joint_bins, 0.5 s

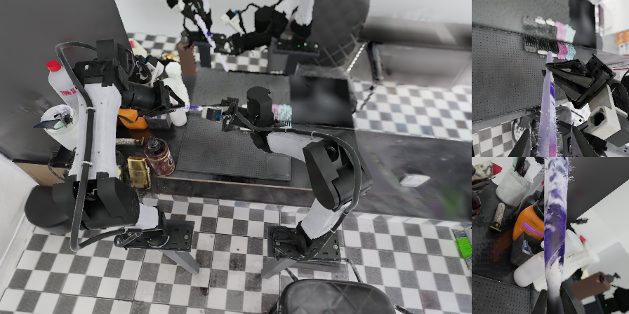R joints 31 97 53 32 -38 -52, 346 104 212, 33 93 -16, 71 -13 69, 9. L joints 11 78 87 -77 41 -2, 288 173 288, 41 -59 -70, -7 -78 62, 33. Camera -166 -7 831, 49 1 -87, 6 -100 2

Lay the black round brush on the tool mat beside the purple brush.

133 120 119 124 149 147 0 162 131 154 90 126 158 94
